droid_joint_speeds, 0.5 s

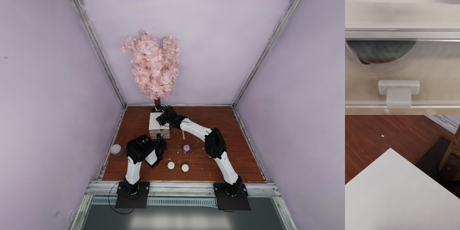R joints 46 133 116 -17 0 -1, 453 162 169, 58 59 -56, 72 -70 1, 54. L joints -40 114 21 67 -39 -18, 341 163 25, 94 6 -34, 6 -100 0, 28. Camera -116 50 876, 64 2 -77, 1 -100 -1

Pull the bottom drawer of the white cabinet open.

[0.00, 0.00, -0.04, 0.05, 0.00, 0.00, 0.39, 0.00, 0.01, 0.00, 0.02, -0.01, 0.01, 1.00]
